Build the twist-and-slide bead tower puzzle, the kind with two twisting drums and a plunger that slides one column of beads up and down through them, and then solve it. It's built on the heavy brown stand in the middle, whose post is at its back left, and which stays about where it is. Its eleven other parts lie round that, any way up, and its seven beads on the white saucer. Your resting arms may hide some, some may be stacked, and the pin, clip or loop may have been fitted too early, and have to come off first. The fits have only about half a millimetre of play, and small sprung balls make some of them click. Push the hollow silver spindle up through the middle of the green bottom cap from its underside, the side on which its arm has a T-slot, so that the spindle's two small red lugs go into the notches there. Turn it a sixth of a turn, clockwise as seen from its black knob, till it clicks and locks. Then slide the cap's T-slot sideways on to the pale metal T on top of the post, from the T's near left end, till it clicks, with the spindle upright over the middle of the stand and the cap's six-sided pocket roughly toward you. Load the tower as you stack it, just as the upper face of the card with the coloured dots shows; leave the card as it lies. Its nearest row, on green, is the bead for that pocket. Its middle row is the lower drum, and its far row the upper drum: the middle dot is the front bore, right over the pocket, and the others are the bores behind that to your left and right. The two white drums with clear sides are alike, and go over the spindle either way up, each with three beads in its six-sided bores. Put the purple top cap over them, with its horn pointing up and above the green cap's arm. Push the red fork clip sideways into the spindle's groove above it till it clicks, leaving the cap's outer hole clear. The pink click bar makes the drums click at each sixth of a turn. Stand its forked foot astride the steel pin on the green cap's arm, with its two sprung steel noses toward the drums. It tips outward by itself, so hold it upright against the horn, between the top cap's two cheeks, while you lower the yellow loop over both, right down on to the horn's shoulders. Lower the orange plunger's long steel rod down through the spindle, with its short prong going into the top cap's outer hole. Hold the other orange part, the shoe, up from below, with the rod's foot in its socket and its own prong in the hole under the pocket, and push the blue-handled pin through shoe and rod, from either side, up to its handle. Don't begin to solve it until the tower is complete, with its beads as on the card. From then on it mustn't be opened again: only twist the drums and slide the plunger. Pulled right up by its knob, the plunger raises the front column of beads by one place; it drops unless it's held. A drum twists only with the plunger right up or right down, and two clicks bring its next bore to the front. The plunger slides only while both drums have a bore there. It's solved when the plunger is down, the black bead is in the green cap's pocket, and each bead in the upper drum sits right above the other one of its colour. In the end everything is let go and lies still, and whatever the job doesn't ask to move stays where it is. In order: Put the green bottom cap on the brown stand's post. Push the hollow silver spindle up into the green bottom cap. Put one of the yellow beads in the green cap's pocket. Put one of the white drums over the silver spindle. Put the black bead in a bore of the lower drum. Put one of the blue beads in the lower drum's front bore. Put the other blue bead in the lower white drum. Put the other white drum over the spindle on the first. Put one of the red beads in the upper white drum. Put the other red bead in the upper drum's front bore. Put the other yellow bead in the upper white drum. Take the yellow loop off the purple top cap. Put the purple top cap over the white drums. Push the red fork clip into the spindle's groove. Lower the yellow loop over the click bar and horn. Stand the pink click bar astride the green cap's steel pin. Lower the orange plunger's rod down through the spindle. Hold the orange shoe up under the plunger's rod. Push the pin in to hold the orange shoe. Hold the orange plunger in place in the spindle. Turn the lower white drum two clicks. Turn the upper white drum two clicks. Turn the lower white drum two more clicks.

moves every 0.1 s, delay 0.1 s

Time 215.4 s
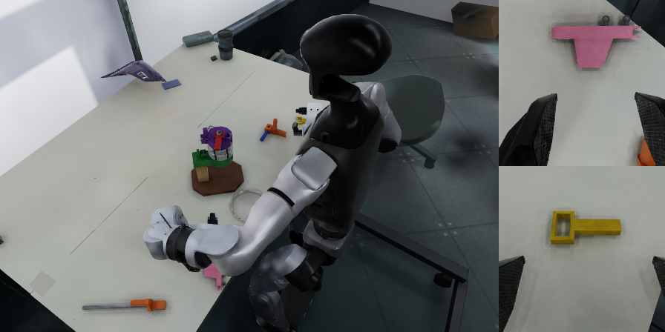C550 R551698462503549587600500496081e591659409 L472686332521598501508499400051e492626311

hold
R500506510 L503514500
R500511519 L506525500
R502512517 L506523500
R503511516 L504521500
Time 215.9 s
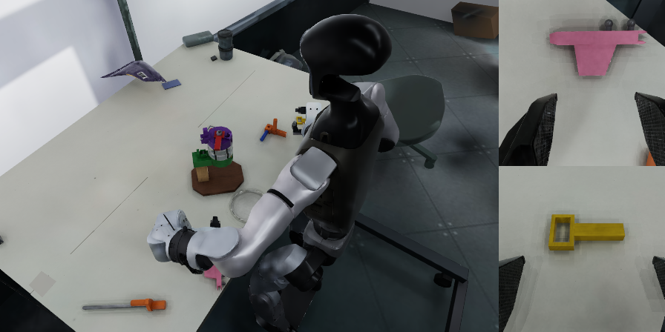C550 R551700465504549587600500496081e589659410 L474691333522598501507499400051e492628311

R502510515 L504520500
R501509516 L505521500
R502506511 L503515498
R502504508 L503513499
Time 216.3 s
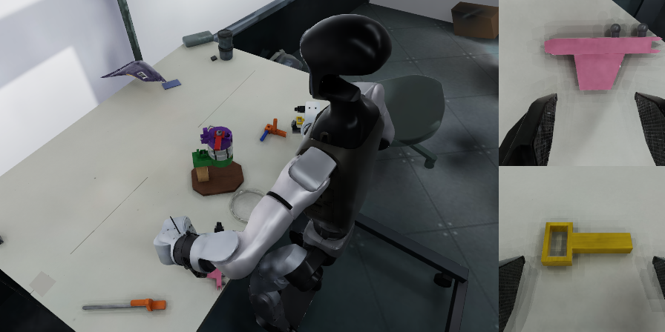C550 R551703470504550587600500496081e587660412 L475698333521598501507500400051e492632312

R502503507 L503511499
R501503507 L503511499
R501502507 L503510499
R500502506 L504511499
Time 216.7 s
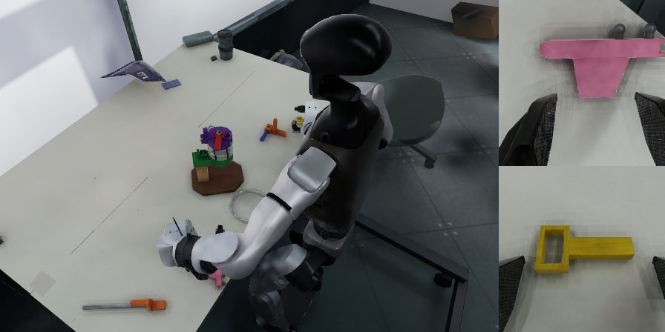C550 R552704472504550587600500496081e587660413 L475701333520598501507500400051e493634313

R500502506 L505511499
R501502505 L505510499
R501501504 L504506499
R500500503 L503504499
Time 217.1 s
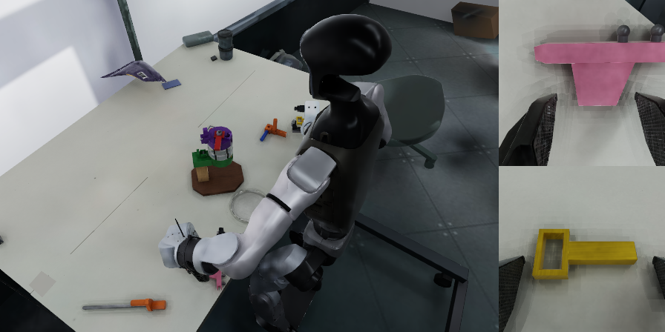C550 R552705473504550587600500496081e586661414 L476704333520598501507500400051e493636313

R500500503 L503503499
R500500503 L503502499
R500500502499500500470 L504502500501499499469
R500499502499500500470 L504502500501500499469
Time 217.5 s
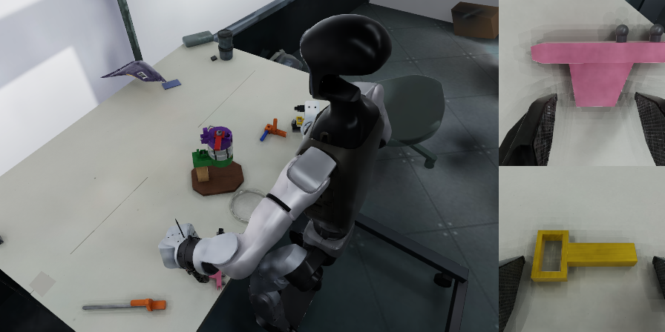C550 R552705473504550587600500495075e586661414 L476704333520598501508499400044e493636313

R500500501500499500483 L502501500500500499482
R500500500500499500488 L501501500500500499489
R500500500500500500488 L501501500500500499489
R501500500500500500488 L501500500500500500489
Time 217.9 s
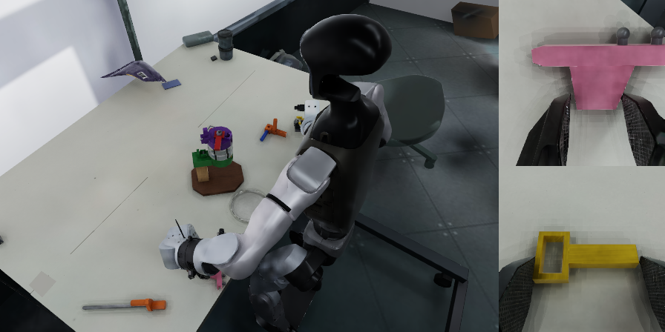C550 R552705474503550586600500496064e586660414 L476704333521598501508500400032e493636313

hold
hold
hold
hold
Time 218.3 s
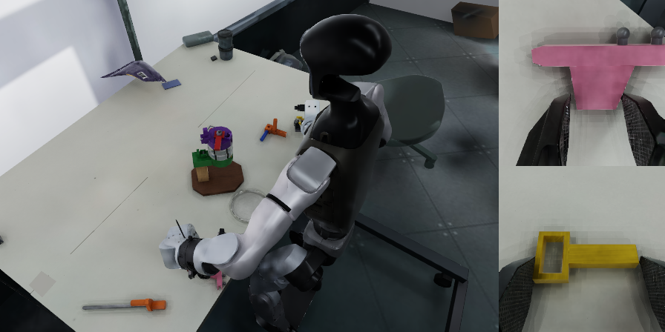C550 R552705474503550586600500496064e587660414 L476704333521598501508500400032e493635313

R499484500 L500485501
R499468500500499500490 L500470502501499500490
R489465501500492500490 L496470519508499501490
R480472501500486501490 L492480536515498502490
R481482501500487501490 L491489536515498502490
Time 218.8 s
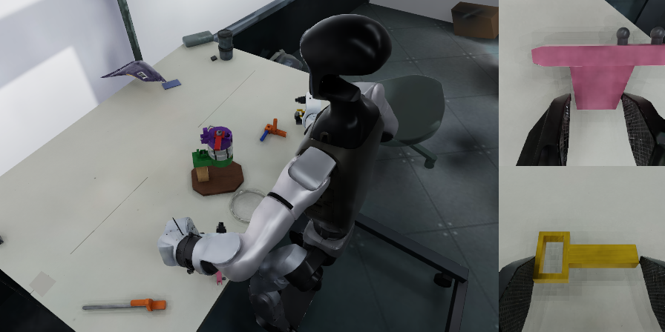C550 R550696474499549587600499502064e591656417 L476697335521598505509503400032e493632311

R481482500500486501490 L488486535516497503490
R478479499501484501490 L485483537518496504490
R481481499501486501490 L486484532516497503490
R479481496500486501490 L485481532516497503490
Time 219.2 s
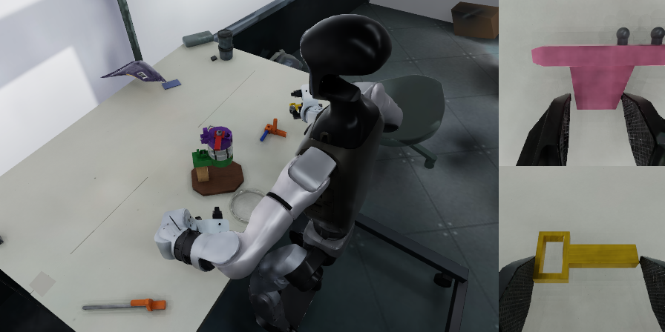C550 R543689475483548586598499520064e593652421 L473694347518595523512521403032e492633312

R477479495500485501490 L483478534517497503490
R479481495501486501490 L485480531516497503490
R476479491501485501490 L484476532518497503490
R471475488501482501490 L482471536520497503490
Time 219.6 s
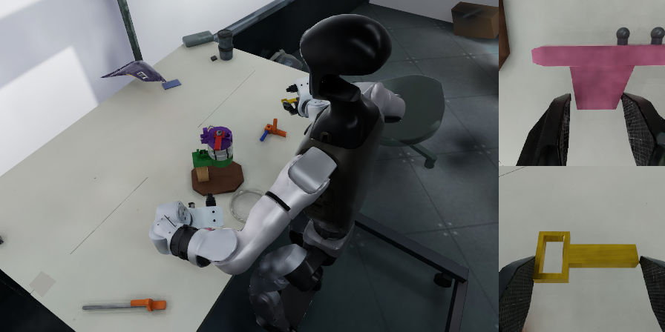C550 R536682473468548582593499537064e594647426 L469688357515590540515538409032e491634314

R465470484501479501490 L480465541524496503490
R463469481500478501490 L481464540524496503490
R462469477500478501490 L481463538524496503490
R461469475500478501490 L482462538525497503490
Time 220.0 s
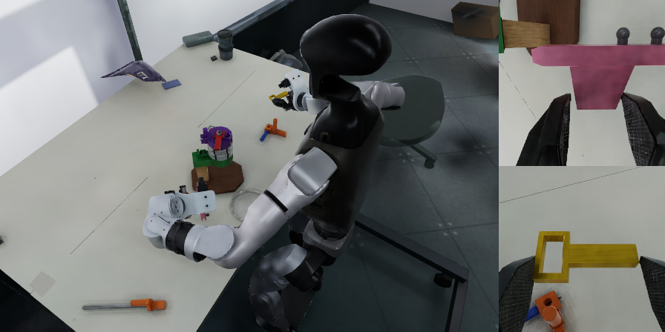C550 R526674469450547573582499557064e594642431 L464681368512580559517557420032e489635317

R464473474500480501490 L484464533523497502490
R469477475500483501490e485497513 L487467528520497502490
R474482478500486500490e485499510 L489471524517498502490
R475484477500486500490 L491471524517498502490
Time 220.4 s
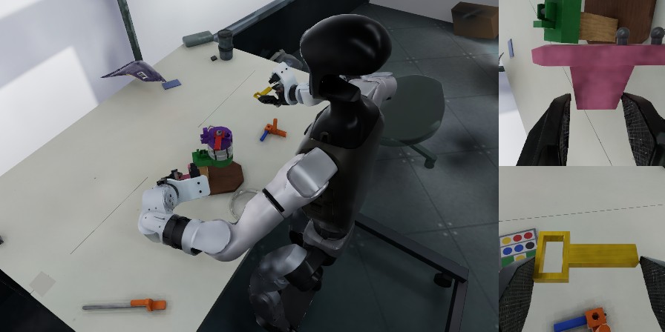C550 R511663459431545557564500577064e588638438 L459670380508562578520576438032e487637322

R474483476500485500490 L491471524518498502490
R475484476500486499490 L492472523518498502490
R475485475500486499490 L492472522517498502490
R475487474499486498490 L494473521517498502490
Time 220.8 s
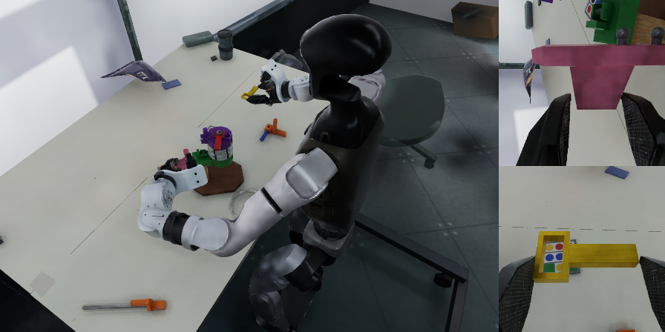C550 R502657451422544545550500587064e582638441 L457664387506548588521585452032e486639324

R475488474499486498490 L495473521517498502490
R475489474499487498490 L495474521517498502490
R475490473499487498490 L496475521517498502490
R474490473499486498490 L497475520517498502490
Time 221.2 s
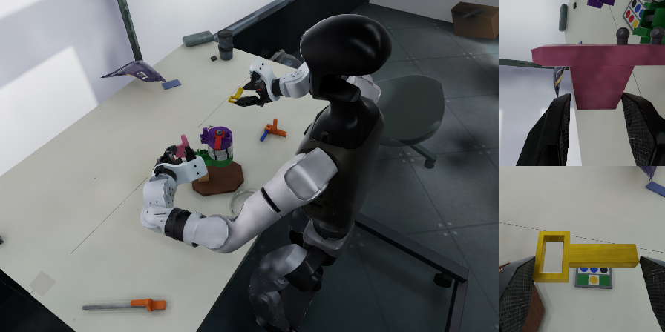C550 R491650440415544528531500595064e570637445 L456658395503529596523593471032e486642328

R474491473500486498490 L498476520517498502490
R474492472500486498490 L500477520518498502490
R475492472499487498490 L501479519517498502490
R476494473499486498490 L502487514513498502490
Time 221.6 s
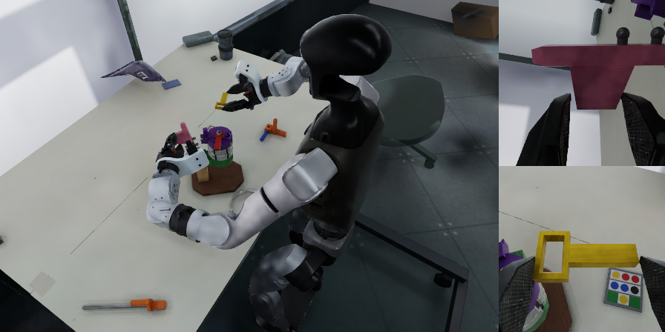C550 R482647429412545513514499599064e558636446 L456653402500511599524597489032e487645331

R475495471500484498490 L503494511510499502490
R478496477500487499490 L504497508507500502490
R479500479501486499490 L503500505505500502490
R481502480501486499490 L503501503503501502490
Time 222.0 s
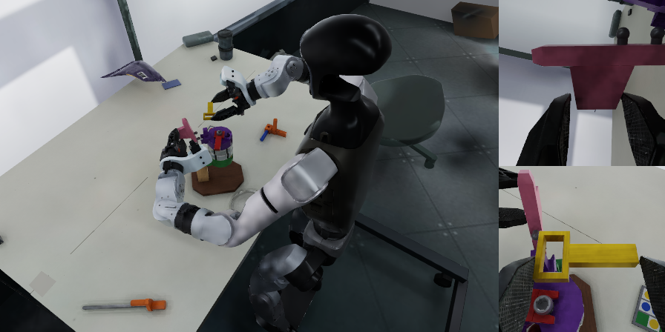C550 R475646419412547497496501600064e549635445 L457653405498502600524597498032e488648333

R483501484501488499490e482501492 L503500503503501501490
R490498493501494500490e488502494 L502500503
R494494500 L503499504503501501490
R496491503 L503500503
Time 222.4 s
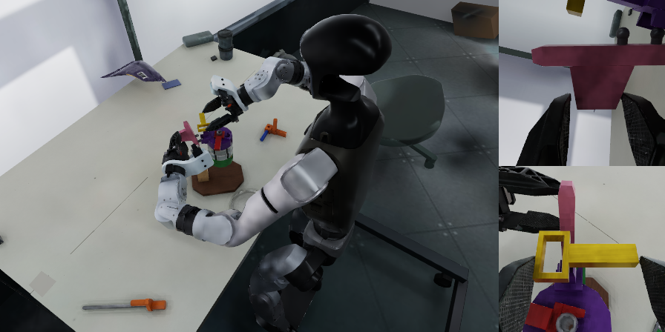C550 R470649412415550483481501598064e543636443 L457656405497501600524597500032e489649334

R496492502 L503498504502501502490
R496492502 L503499503
R496492501 L503500503
R497493501 L503500503
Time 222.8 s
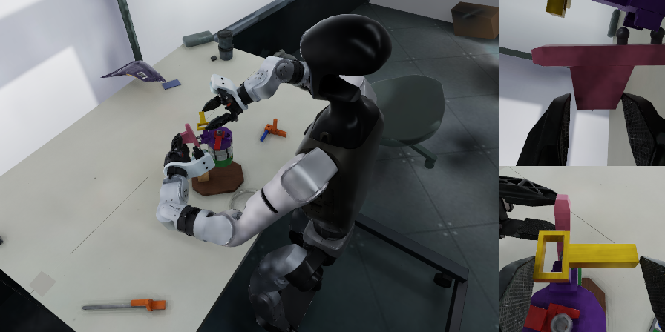C550 R470649413415550484482501598064e543636443 L458658405497501600523597500032e489649334

R498495500 L503500503
R499497500 L503500504
L504501504
L504501504502502501490
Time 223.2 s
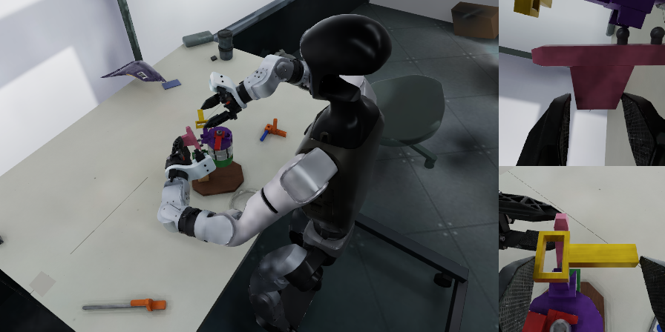C550 R469647413414549484482500598064e543636443 L458660405497501600523597500032e489649335

L504500504502502501490
L504501504
L504500505502502502490
L502498504502502502490
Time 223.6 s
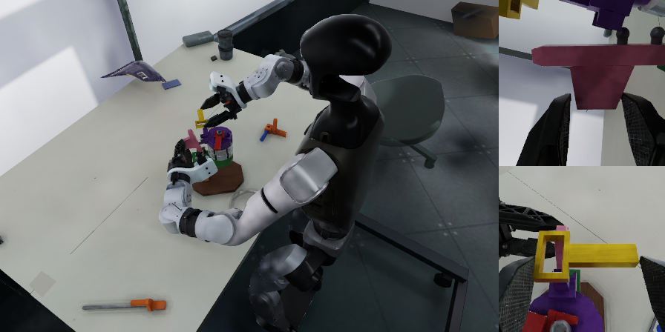C550 R469647413414549484482500598064e543636443 L459663405497501600524597500032e489650335

L501496504
Re499504498 L501495504
Re499504498 L501495504
L501495504
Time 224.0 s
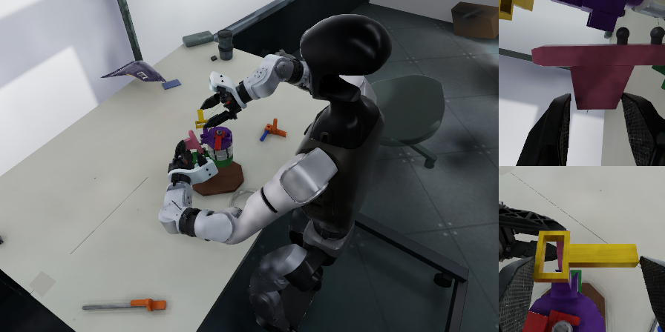C550 R469647413414549483481501598064e542636442 L459663405498500600523597501032e489650336

R500502503 L501495504
R500502501 L501495503
L501496502
L501496502
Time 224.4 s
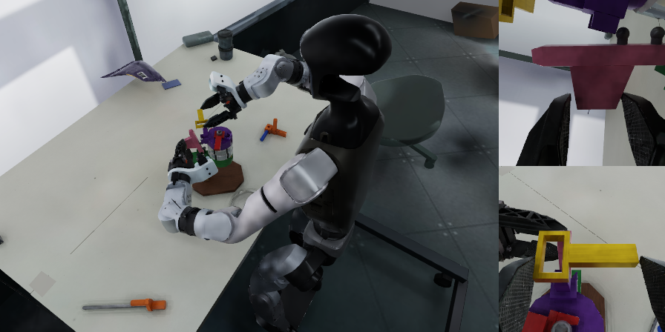C550 R469647413414549484482500598064e542637442 L460663406499500600523597500032e489649336

L500497502
L500497501
hold
hold
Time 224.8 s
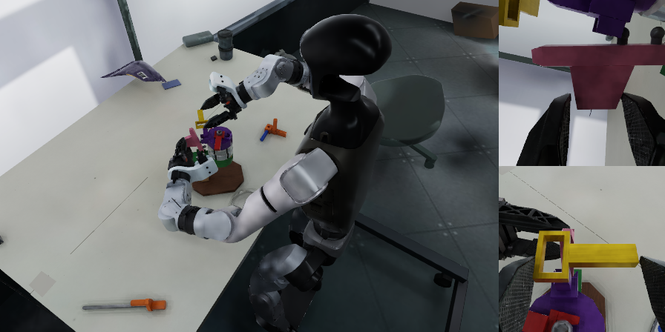C550 R469647413414549483481501598064e542637442 L460662406499499600522598501032e488649337

hold
hold
hold
hold
hold
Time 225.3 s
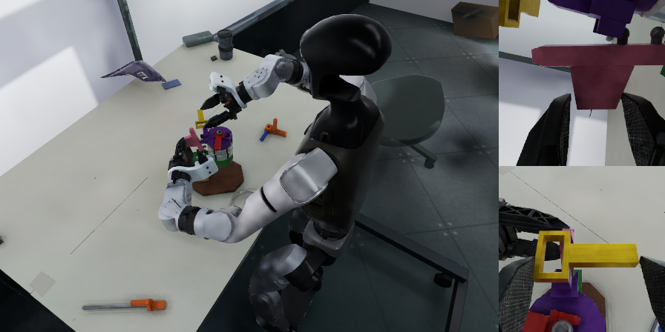C550 R469647413414549483481501598064e542637442 L460662406499499600522597501032e489649336

hold
L500501499
hold
L500502499
L500502498500499500490
L500503498
L501502499
L500500499
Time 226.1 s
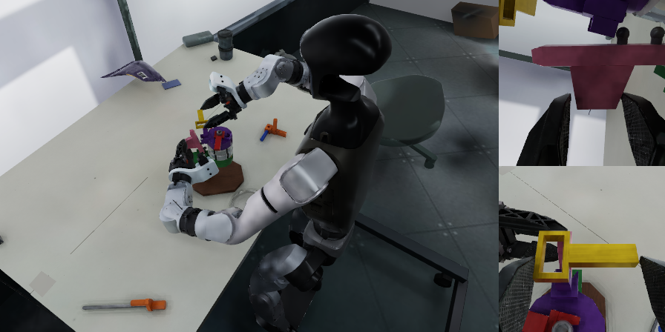C550 R469647413414549483481501598064e542637442 L460663406498499600523597501032e489650336

L500501499
hold
L500502499500499501490
L501503499
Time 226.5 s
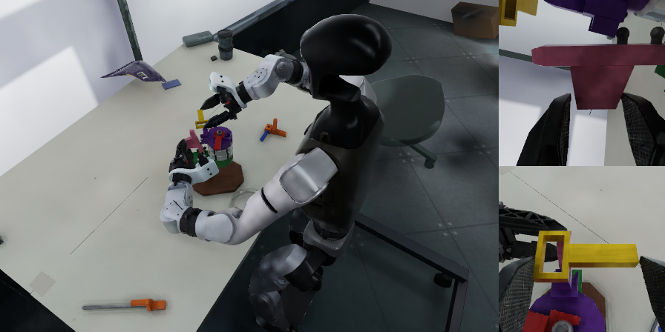C550 R469647413414549483481501598064e542637442 L460663405498498600522597502032e489650336

L501503499
L501503500
L500503501
L500504501
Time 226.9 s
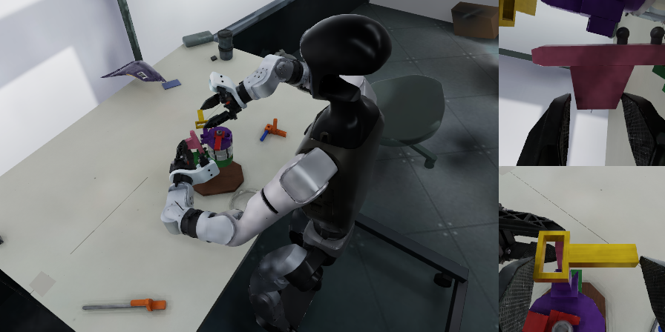C550 R469647413414549483481501598064e542637442 L460663405497498600522598503032e490650335

L500504502
L501504503
L501505503
L501505503
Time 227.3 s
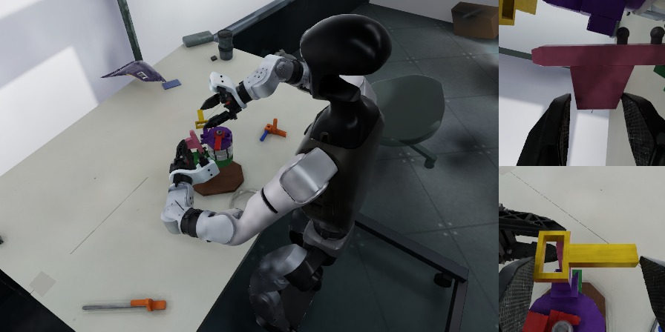C550 R469647413414549483481501598064e542637442 L460664406497497600522598503032e490650336

L501504502
L501503501
L501503501
L501503500
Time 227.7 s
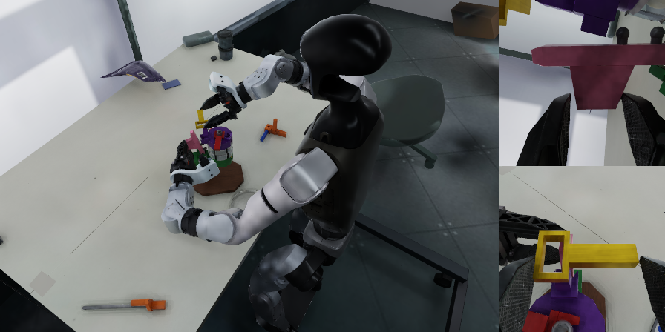C550 R469647413414549483481501598064e542637442 L460664406497498600522598503032e490651336

L501503500
L501504500
L501505500
L502506500
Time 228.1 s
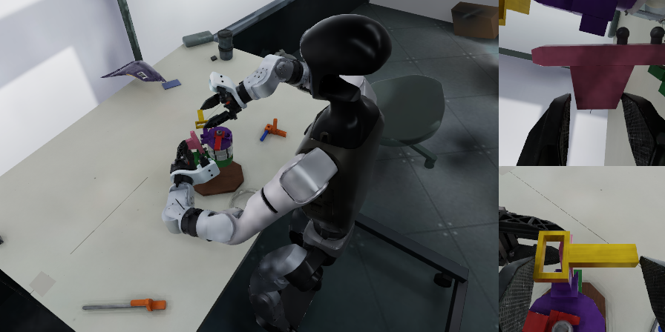C550 R469647413414549483481501598064e542637442 L460665406497498600522598503032e490651336

L502506500
L502505500
L502505500
L501504500
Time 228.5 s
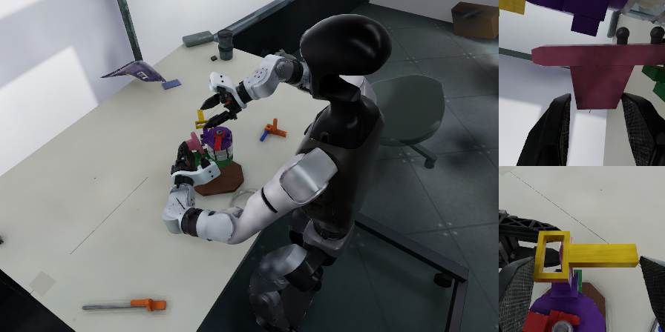C550 R469647413414549483481501598064e542637442 L460666406497497600522598503032e490651337

L501503500
L501503500
L501502500
L501502500
L501502500
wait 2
L502501500499501504490
L503499500498500509490
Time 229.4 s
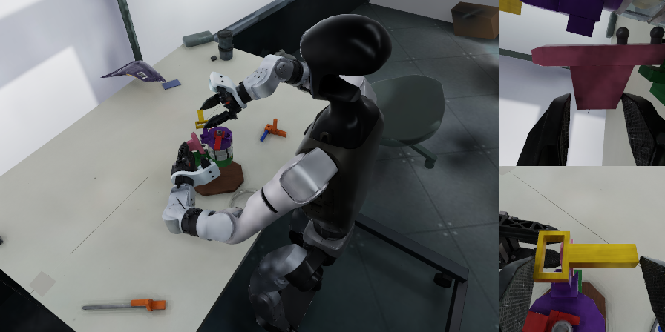C550 R469647413414549483481501598064e542637442 L461666406497498600521598503032e490651336

L504499500497500512490
L504498501497500512490
R500501501 L504499501497500510490
L503500500498499508490
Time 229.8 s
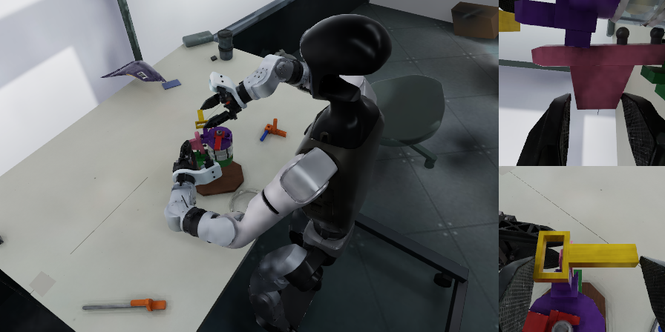C550 R469647413414549483481501598064e542637442 L462665406498500600508600500032e491651334

R500502501 L502500500498499506490
R500503501 L502500500498500505490
R500503501 L501501500498500504490
R500503501500501500490 L501501499499500504490
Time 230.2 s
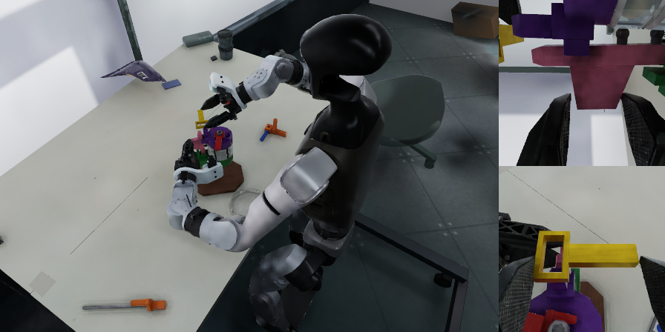C550 R469648413414549484482500598064e543637442 L462665407498502600501600498032e492652333

R500503501 L501501499499499504490
R500503501 L502501499499499504490
R499503500 L501501499499499504490
R499504500 L501501500499500504490
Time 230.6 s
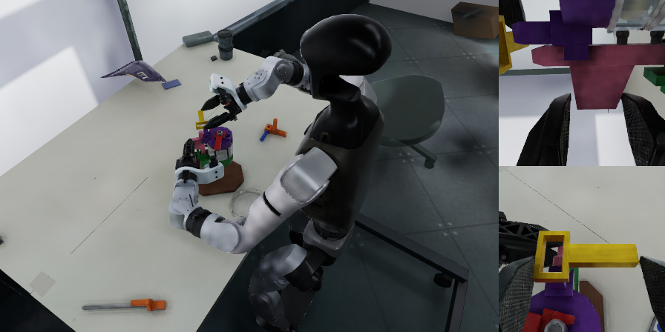C550 R469649414414549485483501599064e543638442 L463665407497502600497600498032e492652332

R500503500
hold
L501502499
hold
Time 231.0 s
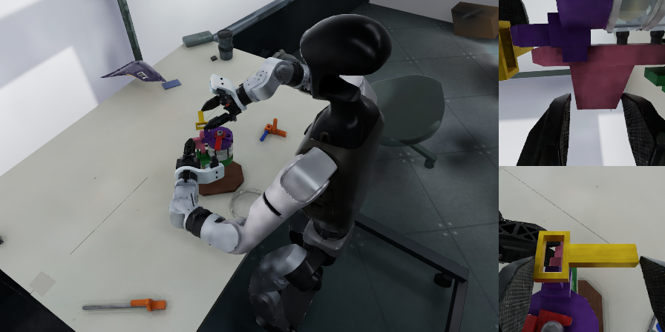C550 R469650414414549485483500599064e543638442 L463664407498503600494600497032e492652332

R501501499499501501490
R503503499499502501490
R502502499
hold
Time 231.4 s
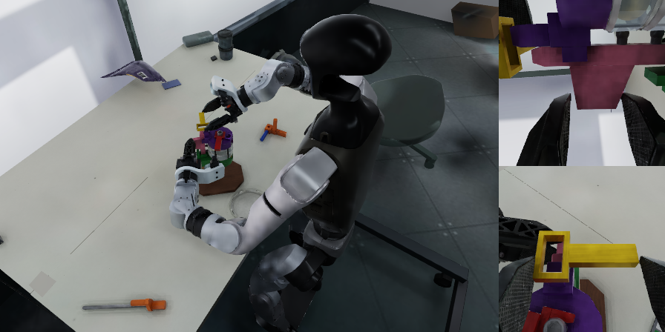C550 R470651414414549485484501599064e544639442 L463664407497502600493600497032e492652331

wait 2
R500501499
hold
R500503500
R500503499
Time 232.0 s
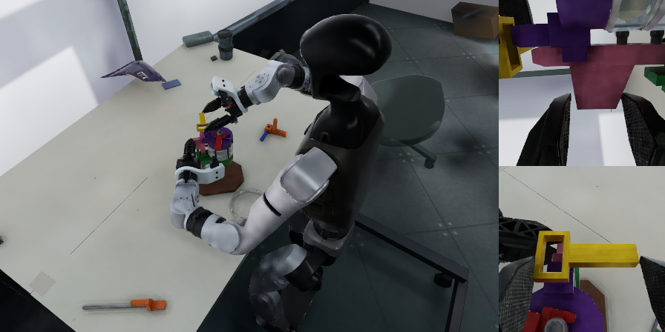C550 R470651414413548486485501599064e544640442 L463664407497502600493600498032e493652331

R500503499
R500503499
R500503500
R500503499
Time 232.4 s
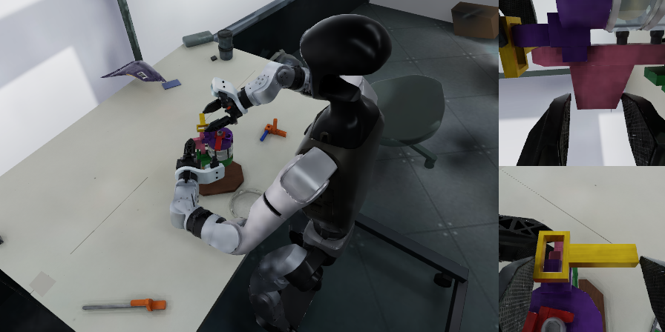C550 R470652414413548487485501599064e544640441 L463664406497502600493600498032e493652331

R500503499
R500503499
R500503500
R500504500
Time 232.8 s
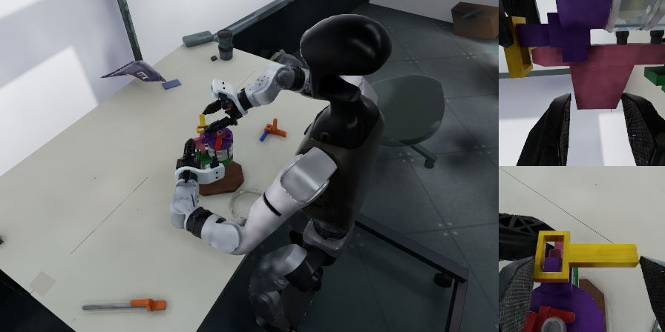C550 R469653414413548486485501599064e545641441 L463664406497502600493600498032e493652331

R500505500
R500506500
R501508500
R500507500
